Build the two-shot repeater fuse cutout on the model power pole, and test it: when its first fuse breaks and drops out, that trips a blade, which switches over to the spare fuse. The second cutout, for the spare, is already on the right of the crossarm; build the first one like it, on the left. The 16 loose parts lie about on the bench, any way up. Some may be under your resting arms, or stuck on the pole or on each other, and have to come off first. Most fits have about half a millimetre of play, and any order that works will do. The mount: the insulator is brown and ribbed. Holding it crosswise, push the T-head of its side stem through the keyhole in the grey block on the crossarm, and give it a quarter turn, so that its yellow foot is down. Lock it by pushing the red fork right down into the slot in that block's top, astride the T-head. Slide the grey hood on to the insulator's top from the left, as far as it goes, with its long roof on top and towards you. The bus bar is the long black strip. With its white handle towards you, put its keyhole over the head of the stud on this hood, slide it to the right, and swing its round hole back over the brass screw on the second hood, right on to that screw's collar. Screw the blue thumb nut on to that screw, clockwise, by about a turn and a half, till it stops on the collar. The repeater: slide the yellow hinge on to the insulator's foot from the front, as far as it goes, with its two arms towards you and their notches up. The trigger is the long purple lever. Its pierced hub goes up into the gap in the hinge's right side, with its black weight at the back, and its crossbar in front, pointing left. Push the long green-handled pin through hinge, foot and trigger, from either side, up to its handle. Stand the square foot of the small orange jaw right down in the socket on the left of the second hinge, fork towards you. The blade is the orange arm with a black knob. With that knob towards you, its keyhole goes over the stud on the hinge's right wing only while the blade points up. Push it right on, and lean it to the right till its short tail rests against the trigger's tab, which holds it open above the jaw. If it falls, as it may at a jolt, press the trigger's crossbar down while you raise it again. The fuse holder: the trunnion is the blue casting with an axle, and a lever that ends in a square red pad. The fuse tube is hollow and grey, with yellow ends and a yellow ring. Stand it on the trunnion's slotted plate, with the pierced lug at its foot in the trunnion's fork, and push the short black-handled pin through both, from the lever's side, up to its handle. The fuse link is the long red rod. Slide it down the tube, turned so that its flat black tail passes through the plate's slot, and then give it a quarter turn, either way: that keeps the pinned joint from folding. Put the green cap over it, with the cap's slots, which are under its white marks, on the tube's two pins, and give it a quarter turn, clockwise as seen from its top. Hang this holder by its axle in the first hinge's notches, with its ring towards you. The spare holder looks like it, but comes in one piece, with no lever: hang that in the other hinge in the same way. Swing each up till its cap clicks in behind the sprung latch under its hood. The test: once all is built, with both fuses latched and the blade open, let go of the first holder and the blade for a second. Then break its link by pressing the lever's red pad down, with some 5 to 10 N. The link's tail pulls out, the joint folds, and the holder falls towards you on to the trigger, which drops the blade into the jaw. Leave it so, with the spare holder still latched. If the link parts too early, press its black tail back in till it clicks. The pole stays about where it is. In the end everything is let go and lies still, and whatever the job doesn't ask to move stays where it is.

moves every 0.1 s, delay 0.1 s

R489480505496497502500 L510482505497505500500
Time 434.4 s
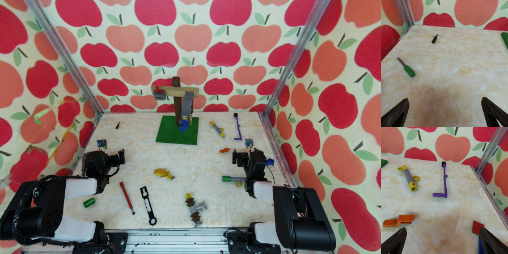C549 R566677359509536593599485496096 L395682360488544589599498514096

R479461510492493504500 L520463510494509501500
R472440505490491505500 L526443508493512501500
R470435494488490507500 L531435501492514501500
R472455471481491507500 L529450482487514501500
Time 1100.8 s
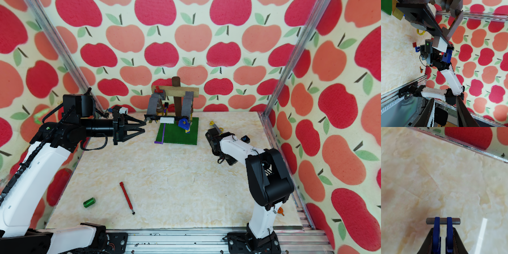C549 R554681353563572530546497411021 L457606337590532529526406521029

R466503502503484504490
R460503501503481505490
R458503500504480505490
R454504493503476504490
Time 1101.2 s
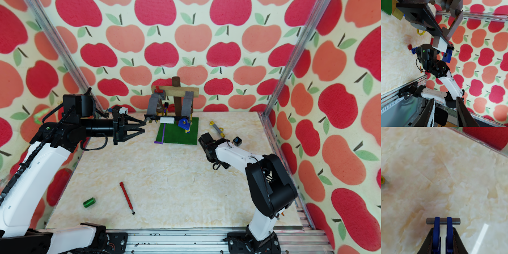C549 R545681349556572541562497421021 L457606337590532529526406521029

R448502491503473504490
R449502491504473505490
R450503491504473505490
R452503488504473505490
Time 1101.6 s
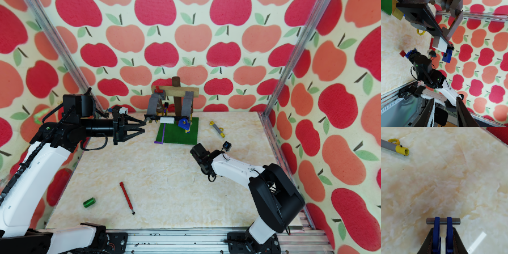C549 R533682342543571555581496441021 L457606337590532529526406521029

R451502487504472505490
R453502485505473505490
R456501487505475505490
R463500492504480505490
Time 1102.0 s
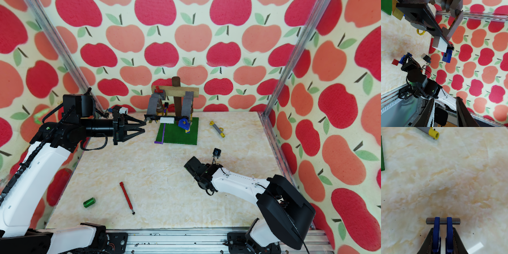C549 R523683334528570566594495466021 L457606337590532529526406521029

R469505497504485506490
R474509500503489506490
R477512500503492506490
R479511503502494507490
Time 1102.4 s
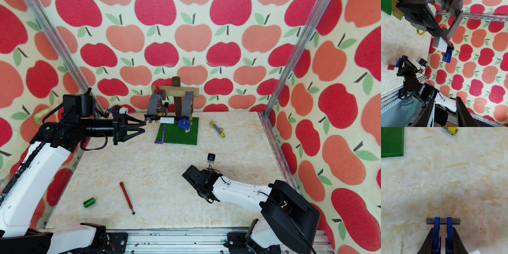C549 R520686331520569570597494477021 L457606337590532529526406521029

R481511505502496507490
R483512505502498507490
R484514505501498506490
R485514504501498506490
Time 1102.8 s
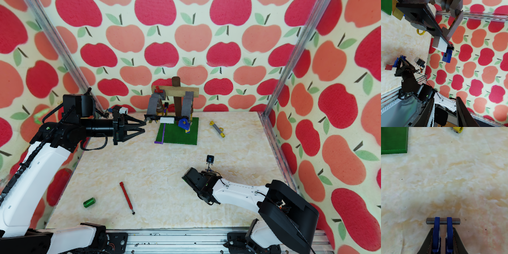C549 R519688331518568571598496479021 L457606337590532529526406521029

R485513504501498506490
R485511504501498506490
R484508504501498506490
R484506504501498506490
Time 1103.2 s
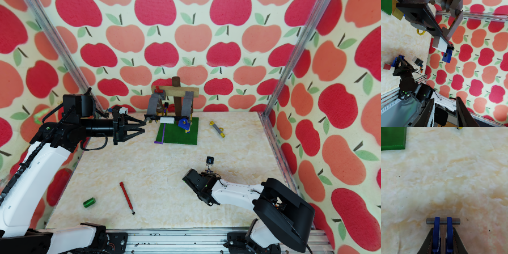C549 R518690331518568571598496479021 L457606337590532529526406521029

R485505504501498506490
R486505504500498505490
R486506503500498505490
R486506503500498505490
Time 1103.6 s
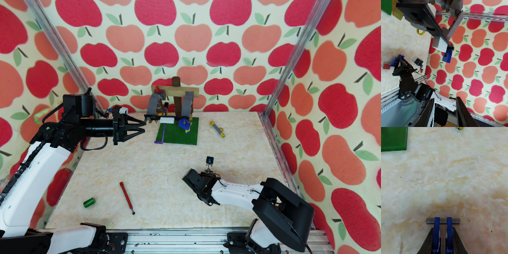C549 R518690331517568571598497479021 L457606337590532529526406521029

R487506503500498505490
R487506503500498505490
R487506503500498505490
R487506503500498505490
R486506503500498505490
R488504502500499504490
R489503502500499504490
R489502502500499504490
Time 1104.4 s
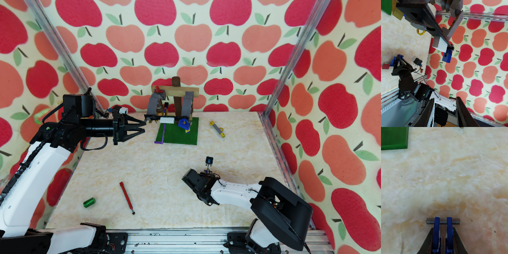C549 R517691331516568571598498479021 L457606337590532529526406521029

R490502503500499504490
R490502503500499504490
R490502503500499504490
R490502503501499504490
R490502503501499504490
R491501503501499503490
R492501502501499503490
R492501502500499503490
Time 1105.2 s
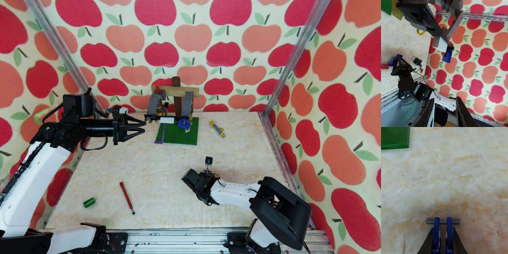C549 R517691331516569571598499480021 L457606337590532529526406521029

R492501502500499503490
R493501502
R493500502
R493500502
R493500502
R493500502
R493500502
R493500502
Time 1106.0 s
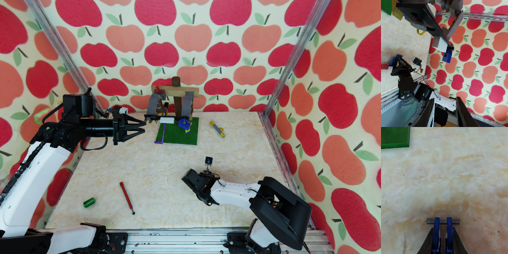C549 R516692331515569571598499480021 L457606337590532529526406521029

R494499502
R495498503
R496498503
R497498503
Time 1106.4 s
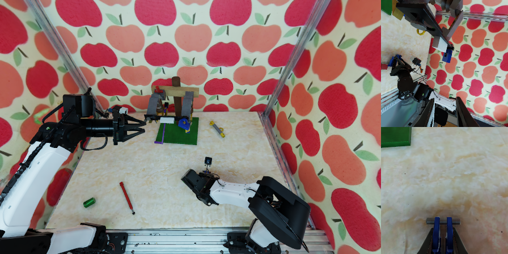C549 R516692331514569571598500481021 L457606337590532529526406521029

R497498502
R497498502
R497498502
R497498502
R497498502
R497498502
R497501502
R497504502
R498504502
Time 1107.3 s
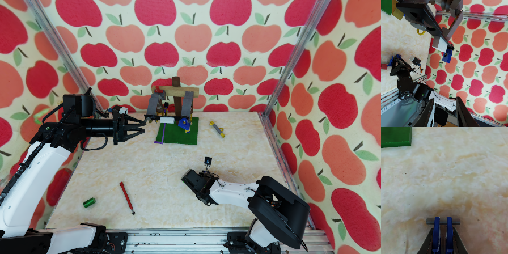C549 R515693331514569571598500481021 L457606337590532529526406521029

R498505501
R499506501
R500507500
R502505499
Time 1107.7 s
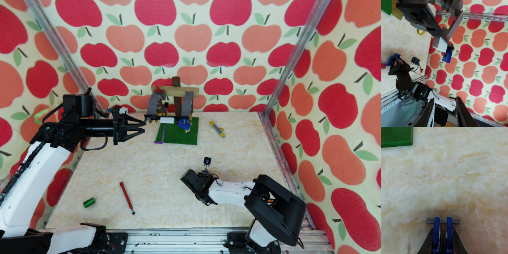C549 R514694332513569571598501481021 L457606337590532529526406521029

R502504498
R503503498
R504503497
R504503497
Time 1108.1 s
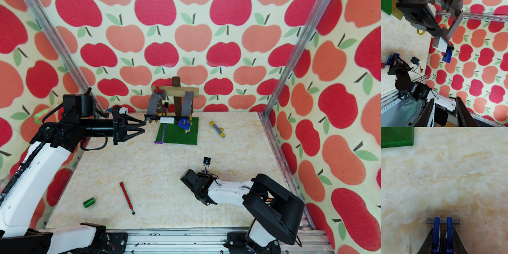C549 R514694332513569572598502481021 L457606337590532529526406521029

R504504497
R504504497
R504503497
R504504497
R504504497
R504504497
R504504497
R504504497
R504503497
R504503497
R502502498
R500501498500500500490
R500501499500500500518
R501501499500500500518
R501501499499500500516
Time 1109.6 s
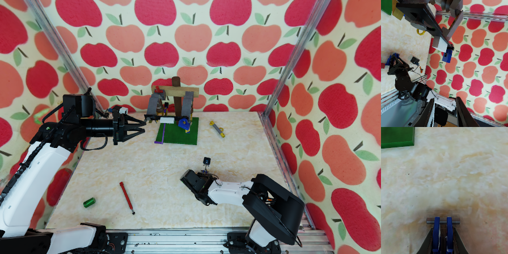C549 R513694332512568572598502481037 L457606337590532529526406521029

R502502498
R502501498
R502501498
R502501498
R502501499
R502501498
R502501498
R502501499
R502501499
R502501499
R502501499
R502501499
R502501499
R502501499
R502501499
hold
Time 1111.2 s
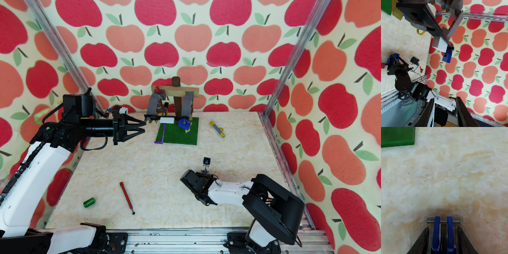C549 R513694332512569572598502481037 L457606337590532529526406521029

hold
R499494493 L495514506502498506525
R498488487 L490527511504496511525
R498484485 L488535514505495514514
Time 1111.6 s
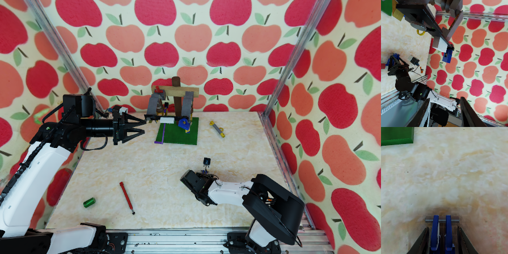C549 R514694330513570570598501482037 L457607338589533531528406519053

R496477485 L484544515505495518500
R497475485502502501500 L482548515505496520500
R497475488503503501500 L482544513504496519500
R504472506501499500493 L481546511503497520500
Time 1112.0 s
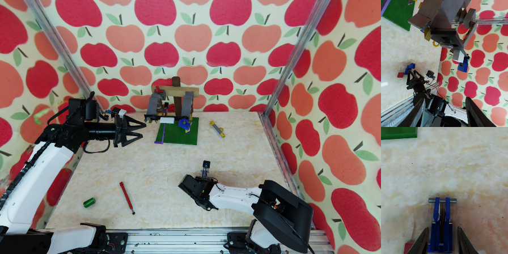C549 R512690324511571569599501484037 L453618341582544536542410515054

R512470522498495499493 L480546509503498521500
R514469531496492498500 L479544508503499521500
R507477538495487497500 L478545506502500521500
R499488540494482496500 L478545504501501521500
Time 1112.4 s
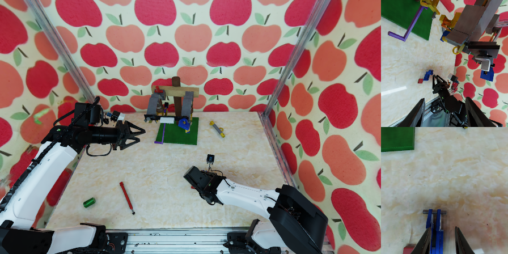C549 R518683332510573567599500485031 L448628343573556539557419512054

R496496543493480496500 L478545502500502521500
R496499547495479496500 L477544500500503521500
R496497549497478497500 L476543498499504521500
R497495551500478498500 L476542496499504521500
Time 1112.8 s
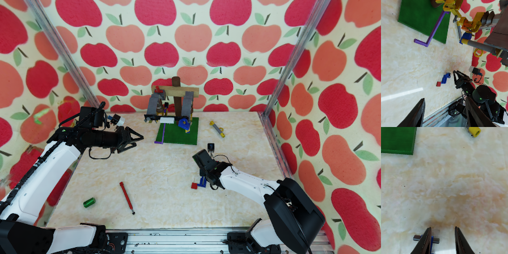C549 R522685344506579561600493499031 L442638343563568539570430509054

R493492538502482500500 L482532497498504517500
R495491538504483500500 L482531495498504516500
R500491541505483500500 L480532494497505517500
R506491550506482500500 L477536491497506519500
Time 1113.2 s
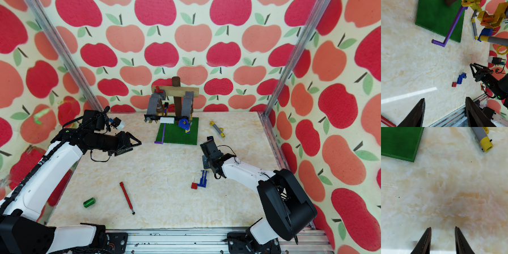C549 R524686352500580560599491512031 L438645343555575537579439506054

R504491541506486500500 L482530492496504515500
R503490539507485500500 L481530491495505515500
R506489541508484499500 L480530490495506516500
R512489547509483499500 L477534488494507518500
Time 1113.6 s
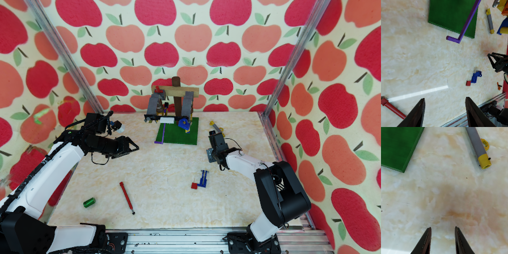C549 R529687363494580560596489525031 L433652341545582534587452501054

R520489550511483498500 L476535485493508519500
R520488548512482497500 L475534484493509519500
R519487547513481497500 L474533483493510519500
R521487546513481496500 L474532481492511519500
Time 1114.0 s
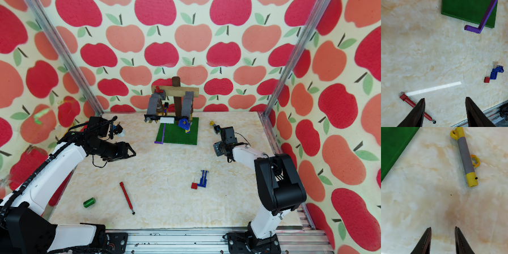C549 R539688374490577563592483535031 L427659338534590529594466495054

R523487545514482495500 L473531479491512519500
R522488541514483495500 L475529479491511518500
R508495539512486497500 L472530476489513520500
R495502538510489499500 L470531473488515521500
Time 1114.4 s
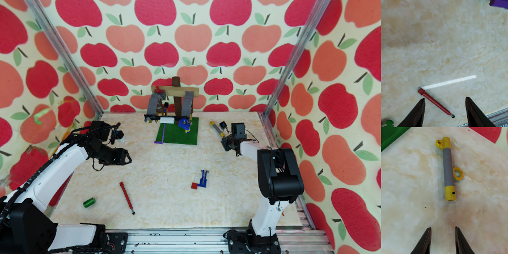C549 R549689383487574566587476544031 L421666334522595522597480486054

R489500530508492500500 L467530470486517522500
R490495521507495501500 L465529468485518522500
R491488515507496501500 L465526467484519522500
R491485515507496502500 L465524465483520521500
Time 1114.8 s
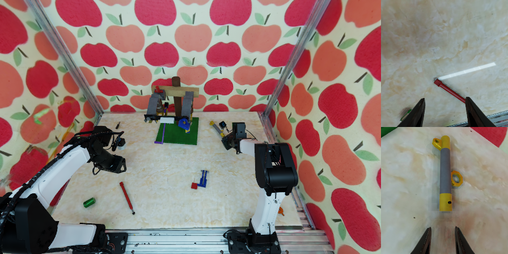C549 R549692387485573567585475546031 L413673328507599511596496472054

R491486514507496502500 L466521464481520520500
R492486514506497502500 L467518463480520519500
R492487514506497502500 L468516463479521518500
R492487513506497502500 L468514462479521517500
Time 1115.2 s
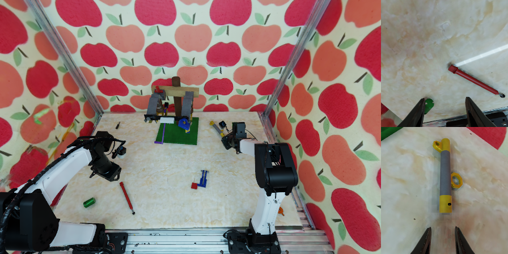C549 R548692388485573567585475547031 L405678321491600499589507454054

R493488513506497502500 L469511462478521516500
R493488512506497502500 L469508461477521516500
R493488512506497502500 L470506462476522515500
R493489512506497501500 L471504462475522514500
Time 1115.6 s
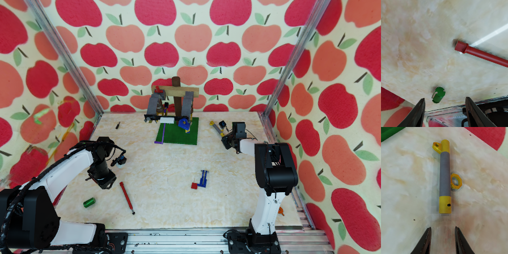C549 R548692388485572567585475547031 L398681314477597487577510437054

R493489512506497501500 L472502463475521513500
R493489512505497501500 L474501465476519511500
R493489512505497502500 L478500469479515509500
R493489512505497502500 L482503474483510507500
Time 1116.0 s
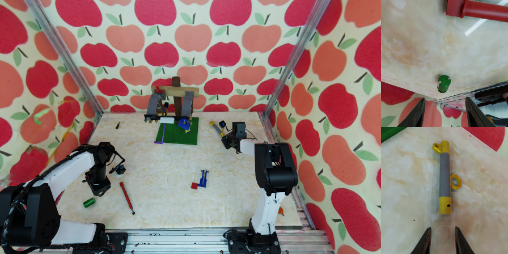C549 R548692388485572568585474547031 L392683307466591478564506423054

R493489511505497502500 L486505478487506505500
R493489512505497502500 L489507481489504504500
R493489511505497502500 L490507484492503504500
R493489512505497501500 L491508487493502503500
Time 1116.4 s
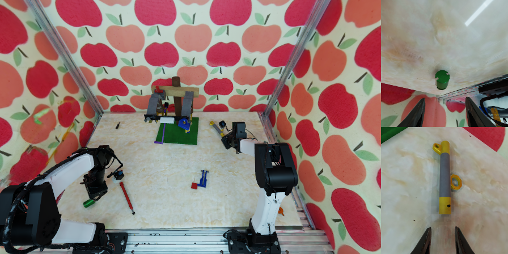C549 R548692388484572567585474547031 L389684304463589474561502420054

R493490511505497501500 L491508487493501503500
R493489512505498501500 L491507488494501503500
R493490511505498502500 L493505488494502503500
R493489512505498502500 L494503488493502503500
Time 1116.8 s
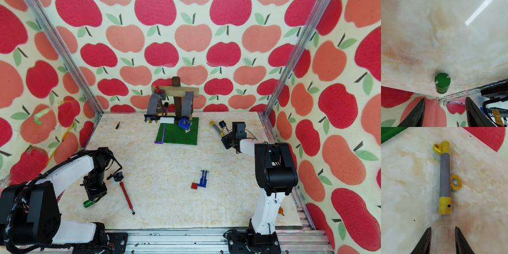C549 R548692388484572567584474547031 L388687304463589474561502420054

R494489512505498501500 L495500489494501503500
R494489512505498501500 L495500489494501503500
R494489512505498501500 L496499488493501503500
R494489512505498501500 L496499488493501503500
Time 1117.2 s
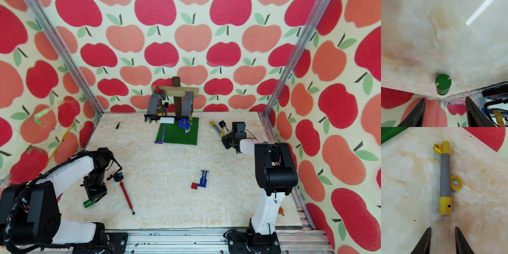C549 R548692388484572567584474547031 L388687304462589475560503420054

R494489512505498501500 L496499487493501503500
R494491510504498501500 L496499487493501503500
R496496506503498501500 L496499487493501503500
R497500502 L496499488493501503500
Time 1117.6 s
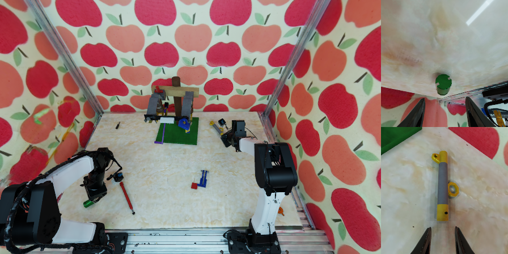C549 R547689391483569570584473547031 L388687304462589475560503420054

R498501501 L496499487493501503500
R499502500 L497499488493501502500
R499502500 L497499488493500502500
R499502500 L497499489494500502500
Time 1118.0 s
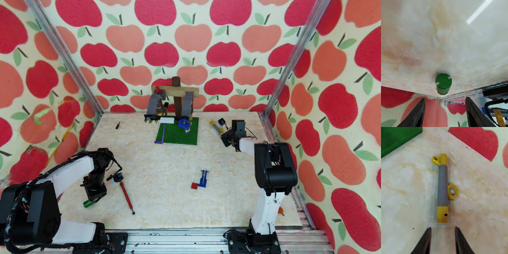C549 R547688391483569570584473547031 L388687304461589475560503420054

R499502500 L498499489494500502500
R499502500 L498499489494500501500
R499502500 L498499489494501501500
L498499489494501501500
L498499489494500501500
L498499489494500501500
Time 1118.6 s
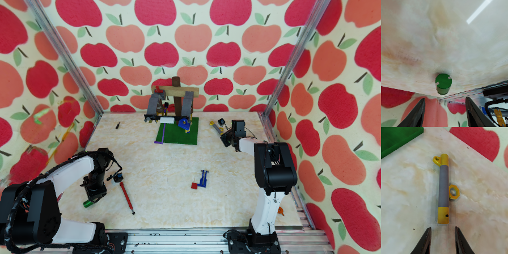C549 R546689391482569570584473548031 L387687304461588474560503420054

L498499489494500501500
L498499489494500502500
L498499489494500501500
L498499489494500501500
L498499489494500501500
L498499489494500502500
L498499489494500501500
L498499490494500501500
L498499491495500501500
L498499491495500501500
L498499492495500501500
L498499492495500501500
L498499492496500501500
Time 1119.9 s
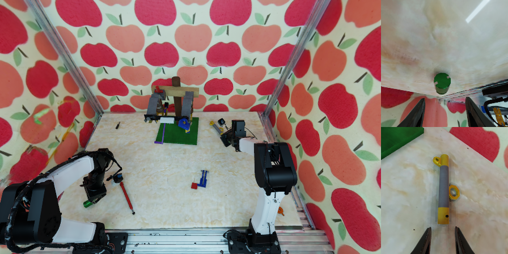C549 R546689391482569570584473548031 L387687303461588473560502420054

L498499492496500501500
L498498492496500501500
L498498492496501501500
L499498492496501501500
L499498492496501501500
L499498492496500501500
L499499492496500501500
L499499492496500501500
L499498492496500501500
L499498492496501501500
L499498492496501501500
L499499492496500501500
L499499492496500501500
L499498492496500501500
L498498492496501501500
L499498492496501501500
L499499492496500501500
L499499492496500501500
L499498492496500501500
L499498492496500501500
L499498492496501501500
L499499492496501501500
L498499492496500501500
L499498493496500501500
L499498493496500501500
L499498493496500501500
L495505497497504501500
L492511501498509501500
L490517499498508501500
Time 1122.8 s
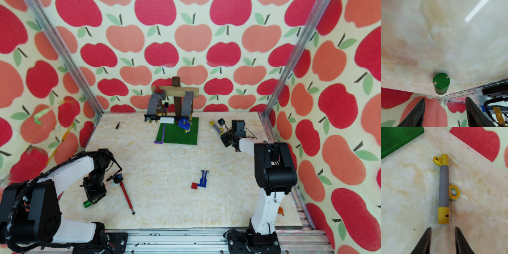C549 R546689391482569570584473548031 L387689302461588473558501419054

L489518499499506501500
L490515499499503501500
L492512499
L493510500
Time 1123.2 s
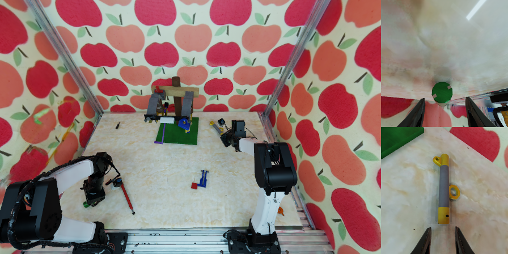C549 R546689391482569570584473548031 L384693302460588474555500417054

L494510498
L495507498
L495507497
L495507497
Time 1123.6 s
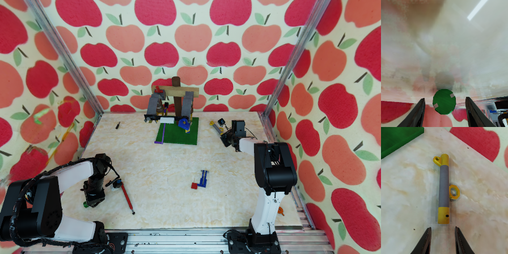C549 R546689391482569570584473548031 L383696302460588474555501416054

L494509496
L495506496
L496504498
L498501498
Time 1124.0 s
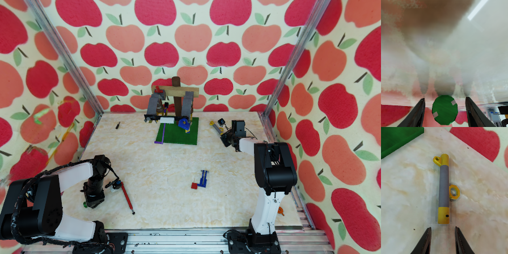C549 R546689391482569570584473548031 L382698301460588474555500416054

L498501498
L498501497
L498501497
L499501496
L499501496
L499500496
L499500496
L499500496
L498500496
L499500496
L499501496
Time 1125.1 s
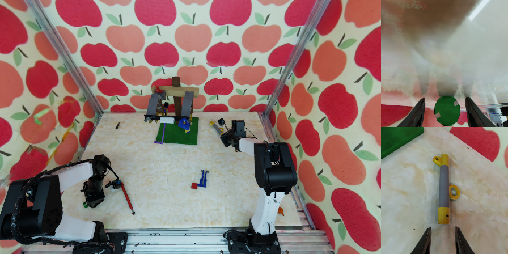C549 R546689391482569570584473548031 L382698302459588475554501416054

L499501496
L499501496
L499500497
L499500497
L499500497
L499500497
L500500497
L500500497
L500500497
L500500497
L500500497
L500500497
L500500497
L500500498
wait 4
L500500499500500500460
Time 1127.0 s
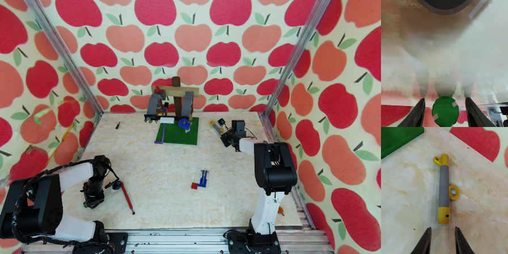C549 R546689391482569570584473548031 L382698301459587474554500416054

L500500500500500500460
L500500500500500500465
L500500500500500500473
L500500500500500500473
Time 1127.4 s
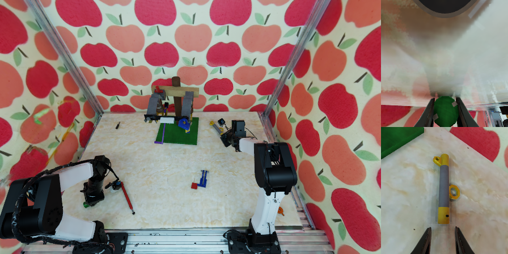C549 R546689391482569570584473548031 L382698301459587474554500416028

L500500500500500500473
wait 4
R502494493499500502505 L500486500
R504487487499501503505 L500472500
R500493494 L501462503502500500490
R496495506501499502500 L502456508506500500490
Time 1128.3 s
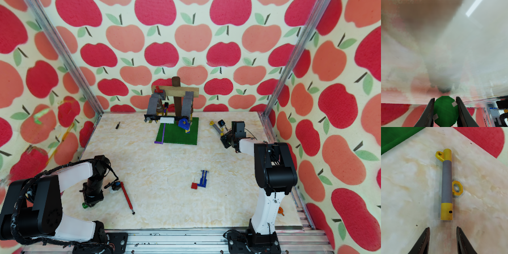C549 R546691389482571568584475549035 L382695300459587472554498416028

R496493511503500502500 L506468515512497500490
R496493511503500502500 L511482520518493499490
R497492509503500502500 L516491527523491497490
R498491509503500502500 L518493534527489495490
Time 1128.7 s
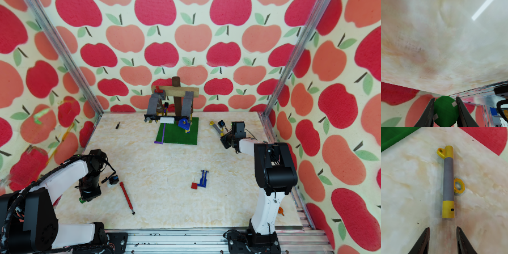C549 R546691389482571568584475549035 L383687304459589481556508418028

R498491509503500502500 L520492539530488494490
R498491509503500502500 L521491542532487493490
R497491509503500502500 L523489544533487491490
R497491509503500502500 L524487545534487490490
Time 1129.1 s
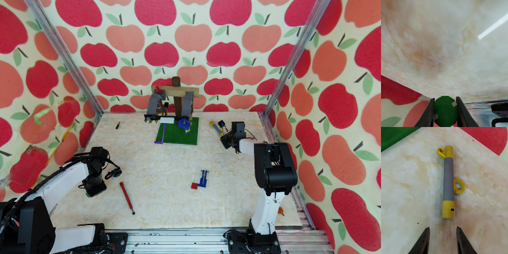C549 R546691389482571568584475549035 L388685312463593498564524428028

R497492507503500502500 L525484545533488488490
R498493506 L526482544533489487490
R498494505 L528480543532489485490
R498494505 L529477543532490484490
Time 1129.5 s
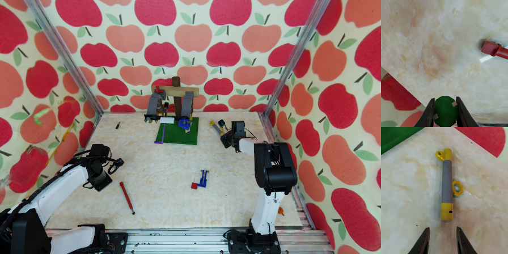C549 R546690389482571568584475549035 L395683320470594518573534441028

R498494505 L531474543532490482490
R498494505 L532471542532491481490
R497494505 L533467541532491480490
R498494505 L534464541532492479490
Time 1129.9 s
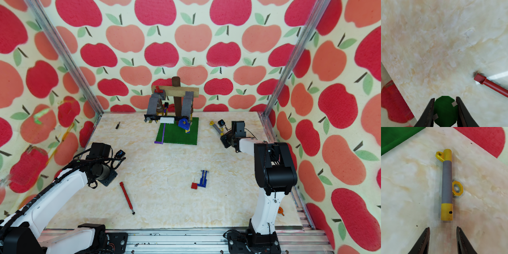C549 R546690390481570569584475548035 L402678328480591537582536456028

R498495504 L536460539531493477490
R499496504 L537457538531494476490
R499496503 L538454536530495474490
R499496503 L539451534530496473490
